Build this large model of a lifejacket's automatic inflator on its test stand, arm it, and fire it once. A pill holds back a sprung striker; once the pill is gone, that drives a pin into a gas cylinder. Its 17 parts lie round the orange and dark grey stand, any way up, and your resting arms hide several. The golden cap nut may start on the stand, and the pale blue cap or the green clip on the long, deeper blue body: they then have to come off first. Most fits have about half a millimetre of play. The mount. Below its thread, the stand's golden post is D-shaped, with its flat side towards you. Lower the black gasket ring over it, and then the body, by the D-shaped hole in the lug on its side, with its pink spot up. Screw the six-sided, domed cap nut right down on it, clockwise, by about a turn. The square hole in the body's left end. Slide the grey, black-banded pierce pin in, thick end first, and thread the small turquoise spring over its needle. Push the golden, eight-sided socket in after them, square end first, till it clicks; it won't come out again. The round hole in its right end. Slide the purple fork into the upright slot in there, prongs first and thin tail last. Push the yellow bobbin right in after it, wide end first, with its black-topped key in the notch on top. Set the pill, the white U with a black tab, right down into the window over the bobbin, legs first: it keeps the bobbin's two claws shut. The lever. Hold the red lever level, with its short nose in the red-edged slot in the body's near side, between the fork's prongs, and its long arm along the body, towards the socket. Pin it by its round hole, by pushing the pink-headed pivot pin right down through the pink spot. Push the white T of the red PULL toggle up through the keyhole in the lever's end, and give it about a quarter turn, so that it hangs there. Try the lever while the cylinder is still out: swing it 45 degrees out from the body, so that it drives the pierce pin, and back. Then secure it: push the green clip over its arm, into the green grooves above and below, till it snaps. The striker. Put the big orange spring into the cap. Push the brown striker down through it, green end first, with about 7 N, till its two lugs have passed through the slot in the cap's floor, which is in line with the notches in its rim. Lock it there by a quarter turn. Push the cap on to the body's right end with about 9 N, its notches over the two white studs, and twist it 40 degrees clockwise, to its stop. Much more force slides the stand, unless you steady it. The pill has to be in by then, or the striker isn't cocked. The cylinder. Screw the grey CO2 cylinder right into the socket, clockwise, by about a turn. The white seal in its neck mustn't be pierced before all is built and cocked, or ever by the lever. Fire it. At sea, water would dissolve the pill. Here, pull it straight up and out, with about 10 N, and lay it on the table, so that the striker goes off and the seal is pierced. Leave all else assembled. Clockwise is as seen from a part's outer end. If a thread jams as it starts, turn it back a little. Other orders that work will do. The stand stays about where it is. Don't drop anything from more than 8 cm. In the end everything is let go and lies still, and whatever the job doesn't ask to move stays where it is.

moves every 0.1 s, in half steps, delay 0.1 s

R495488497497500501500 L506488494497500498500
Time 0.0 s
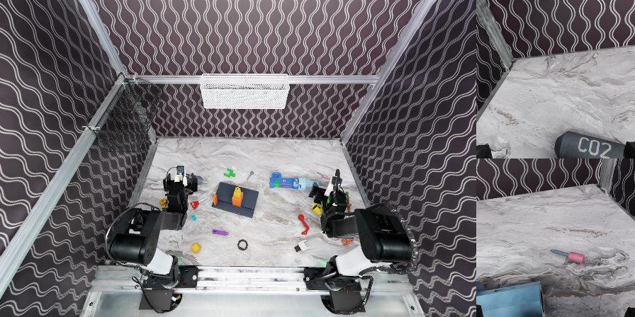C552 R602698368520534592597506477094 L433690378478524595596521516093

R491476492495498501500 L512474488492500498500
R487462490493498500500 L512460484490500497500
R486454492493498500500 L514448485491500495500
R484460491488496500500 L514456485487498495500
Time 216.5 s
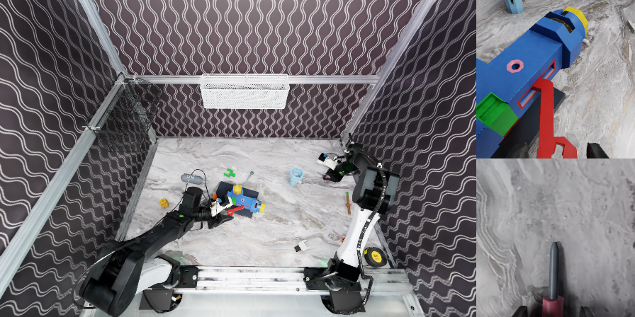C552 R614717396471593523564501577035 L492696334582551526528502404042

hold
hold
R502500501500498500465
R502500501500498500465
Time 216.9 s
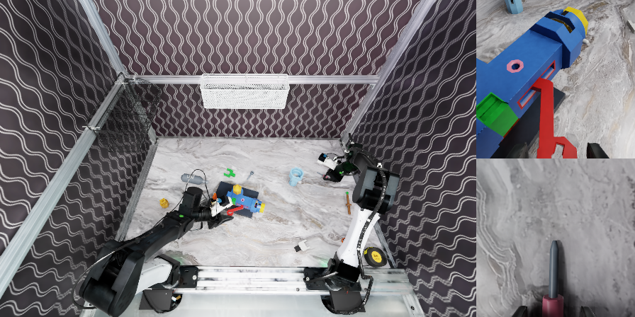C552 R614717396471593523564501577015 L492696334582551526528502404042

R502500501500498500485
R502498501500500500488
R500500500500500500488
R500500500500500500488
R495470497 L489494498
R490440494499502502490 L478486494
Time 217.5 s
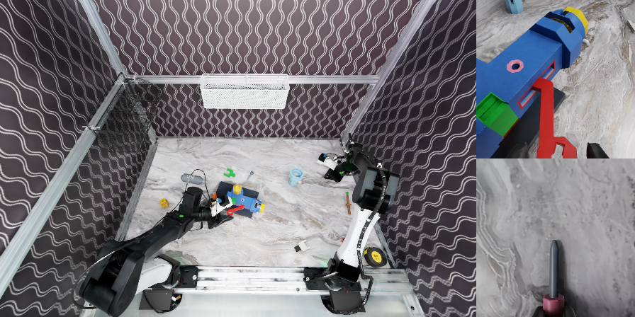C552 R614717396471593523564501577012 L492696334582552525528502404042

R488426493498504503490 L476482493
R473406491499512509490 L473474495503498499500
R456394488498518515490 L472474500502498501500
R441384482496524519490 L469472505501496503500
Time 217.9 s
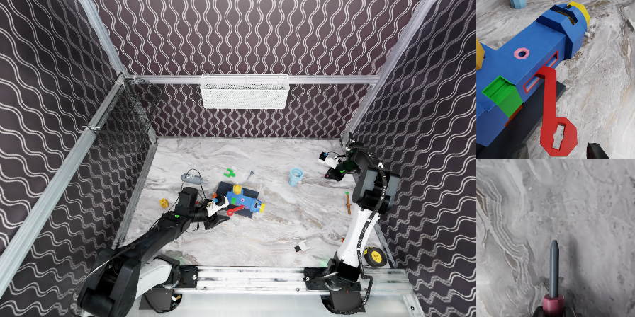C552 R613712394469593518567508574012 L487695334581553527532499405042

R430378482496526523490 L469468514499488506500
R424380483494528526490 L471464522498482508500
R428388484494528526490 L472466523498480508500
R426394480491530527490 L466472531494472510500
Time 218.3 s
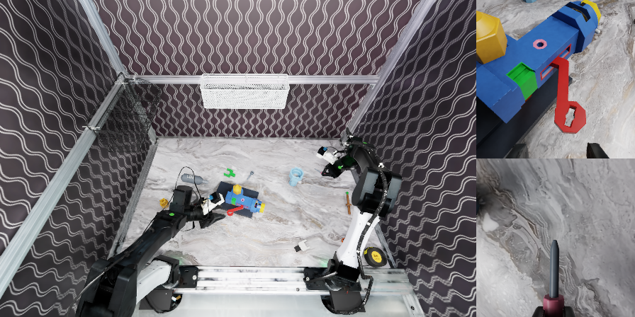C552 R604702391463592516574518565012 L483692335578555530538497407042

R422394475489532526490 L463476536491468511500
R427398478492530525490 L464476537493468512500
R424396476489530526490 L461474539493466512500
R423398473488530528490 L457474542492464514500
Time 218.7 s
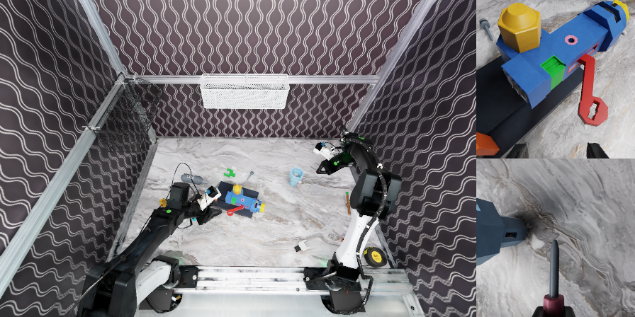C552 R595693388457589513580531552012 L478691339571561536550493414042

R431406476488528525490 L459474538493466512500
R426406473488528525490 L471478529497476510500
R421402472485530526490 L482486519500486507500
R430410473489526523490 L487488513501492505500
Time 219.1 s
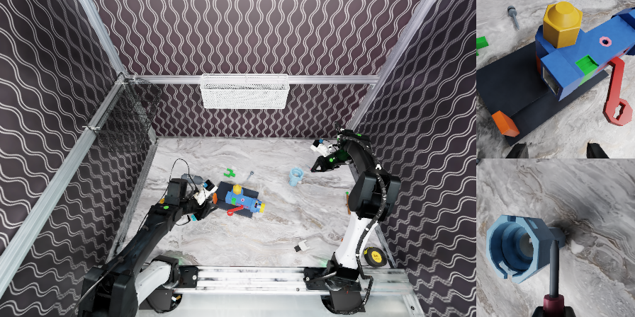C552 R585687384451587509582543537012 L475689342564565541560492420042

R427408471486526524490 L490486513504494505500
R421408468482528527490 L491484516505494503500
R433416472484524523490 L493482517507494504500
R426416468481526524490 L494484515508496502500
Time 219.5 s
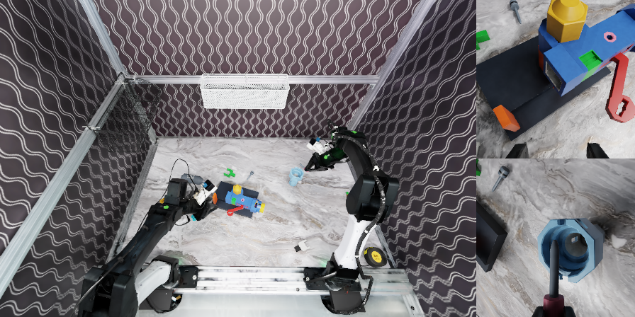C552 R576681381445583505582553521012 L474689342562566542561492421042

R424414464479528525490 L497488510
R436420467483524520490 L498494503
R428418465481524521490 L501494503
R425418463478528522490 L501494503
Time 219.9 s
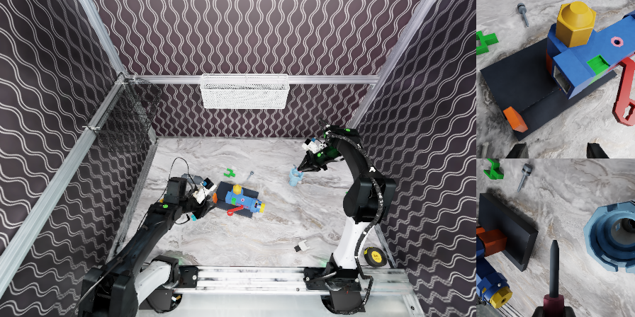C552 R567677377440580500580560504012 L473688343561566543562494422042

R438428468483522520490 L502494501
R431428464479524520490 L502494501
R428428460473526522490 L502496501
R417430456466528522490
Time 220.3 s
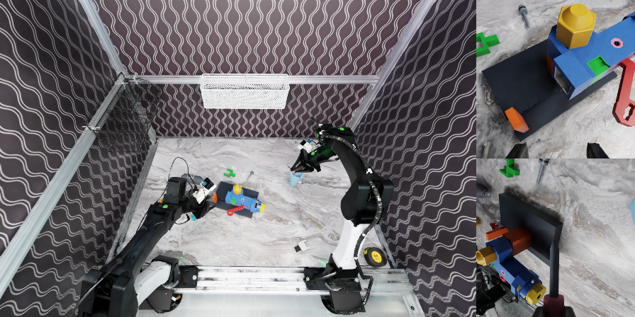C552 R558673373436577496576563486012 L473687343561566544562494422042

R408428451464528523490
R411430450462530522490
R414432452460530521490
R419438452459530518490
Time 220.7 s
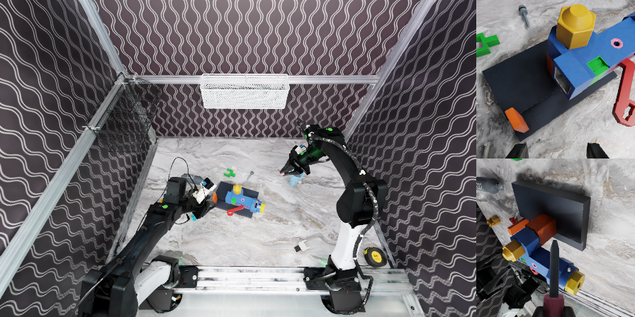C552 R545670366431571488570561463012 L473687343561566544562494422042

R419444452456528516490
R422450452454528515490
R422456452454526515490
R424462455452526514490
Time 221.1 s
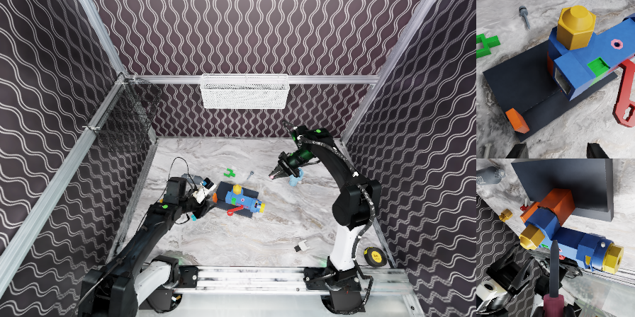C552 R533668360428566480563551441012 L473687344561566544562495422042

R426468456452524511490
R428472457451524508490
R428478460449522507490
R430490461448520506490
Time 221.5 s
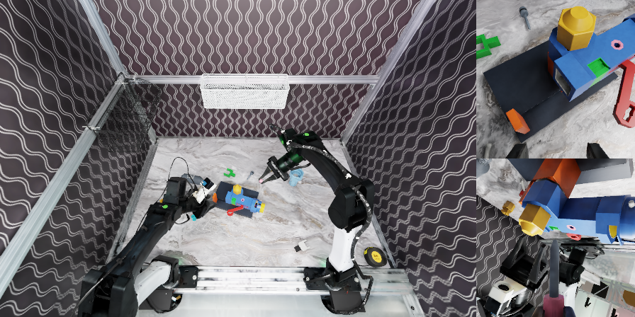C552 R522667353425561473556535425012 L473687344561566544562495422042

R432496465447520504490
R451500476459516503490
R457504482463514504490
R461502484466512503490
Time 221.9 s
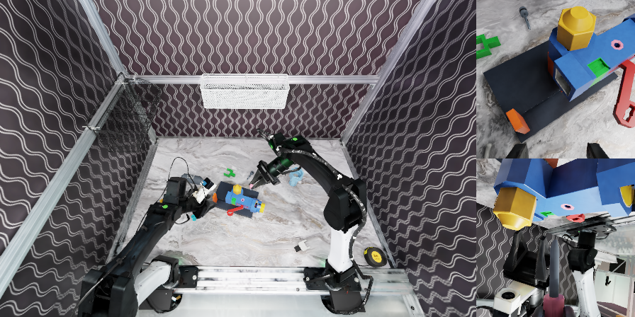C552 R514669349424556466550517415012 L473687344561566544562495422042

R461504484467510504490
R464502481472506504490
R474502485481504505490
R483500490487504506490
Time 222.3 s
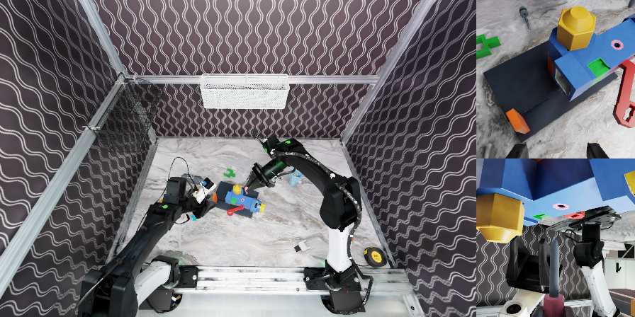C552 R510672347424553463547505412012 L473687344561566544562495422042

R486504492490502506490
R486504492491502507490
R484506491493500508490
R485506489493500508490
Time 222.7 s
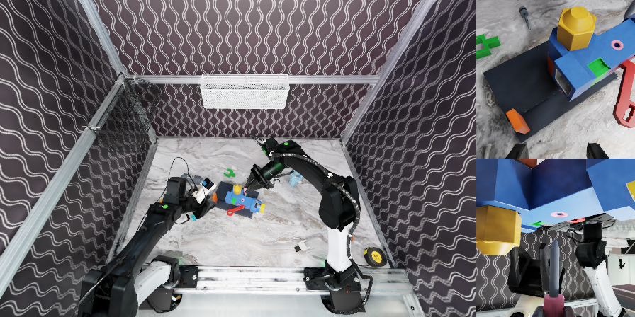C552 R509674347424553462545502411012 L473687344561566544562495422042

R487500490493500508490
R489494491495500509490
R491490492495500509490
R492488490496500507490
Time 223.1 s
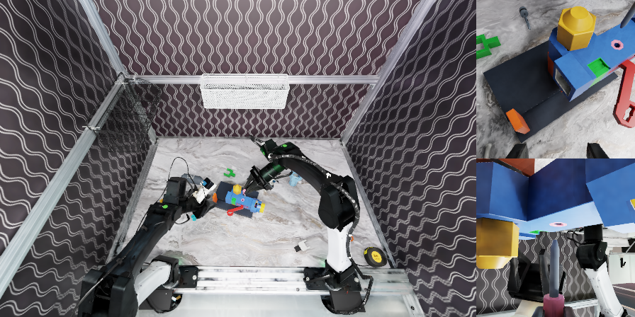C552 R509676347423552462545501411012 L473687344561566544562495422042

R492488490496498507490
R492488490496498507490
R493488491496498507490
R497492494
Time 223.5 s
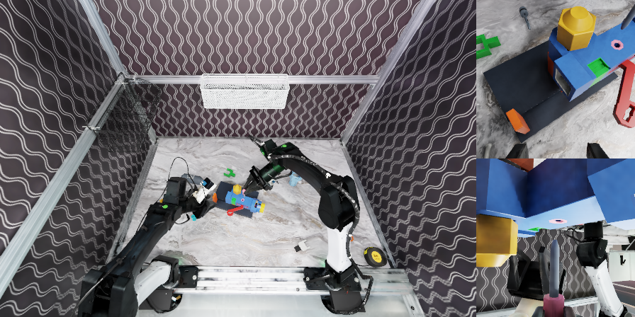C552 R508675346423550461545501411012 L473687344561566544562495422042

R499494497
hold
hold
hold
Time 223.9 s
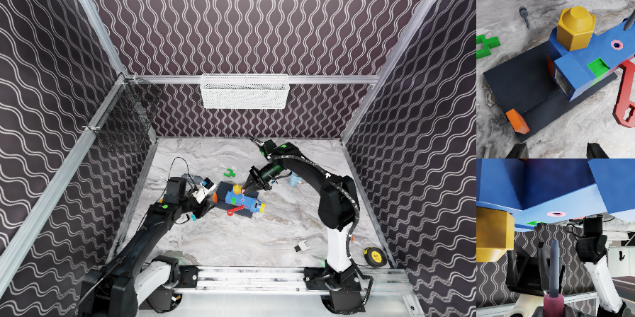C552 R507674346422548461545501411012 L473687344561565544562495422042

hold
R501506498
R498512499
R498512499502502501490
R497514501
R496512502
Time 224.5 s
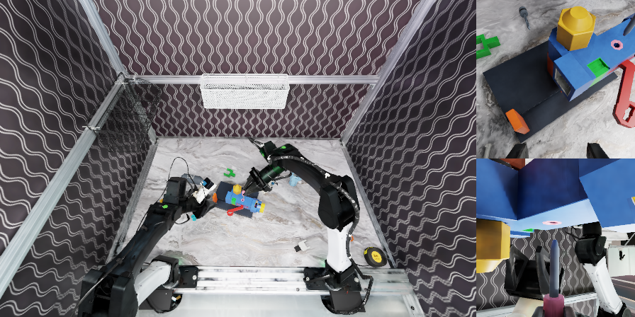C552 R508677345422548460545499411012 L473687344561565544562495422042

R496502502504502505490
R496500502504502505490
R495502501504502505490
R496502502505502503490
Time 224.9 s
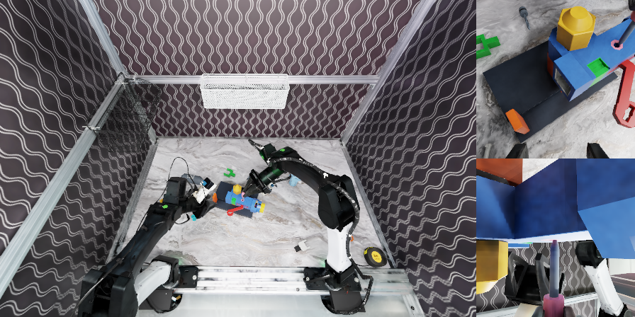C552 R507679345421547460545499411012 L473687344561565544562495422042

hold
R500492500
R500490500
R500490500
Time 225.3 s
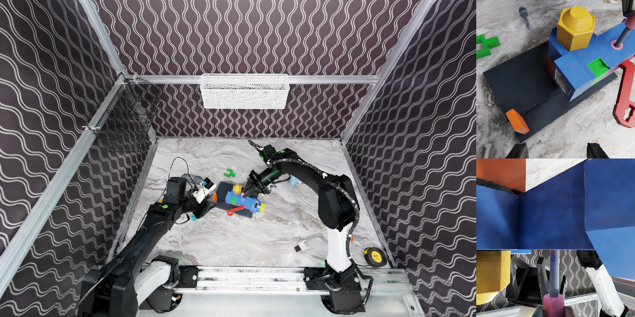C552 R507681345421547460544499410012 L473687344561565544562495422042

R500490500
R503490499
R503490499
R502492501
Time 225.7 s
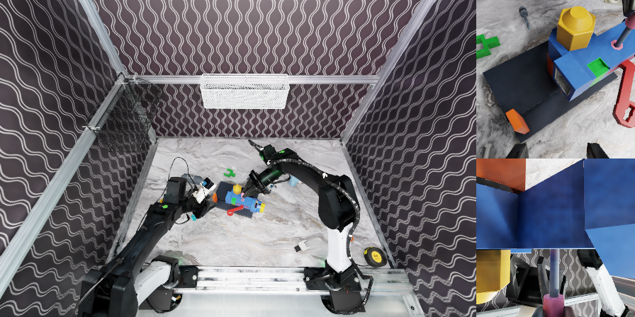C552 R507680345421547461544500410012 L473687344561565544562495422042

hold
hold
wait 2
R499508502504500498490
R498514503
